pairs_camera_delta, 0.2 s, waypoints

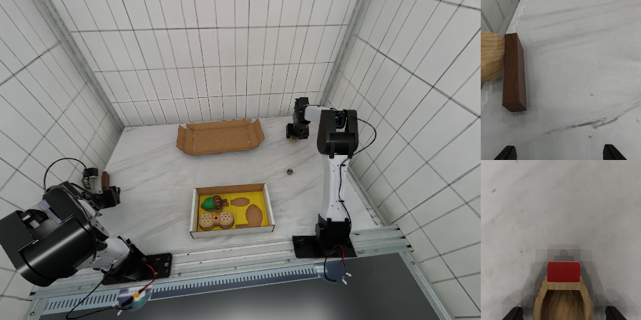R 283 -122 983, 2 30 95, 100 5 -4, 57. L -504 122 714, -20 -20 96, 97 -17 17, 59. Camera 675, 0 -66 -75

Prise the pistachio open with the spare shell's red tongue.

R: position x=+0 y=+3 z=+0 rotation rx=-0.3 ry=+0.0 rz=+0.0 grip=-2 | L: position x=-34 y=-3 z=+3 rotation rx=+4.4 ry=-6.4 rz=-5.7 grip=-1
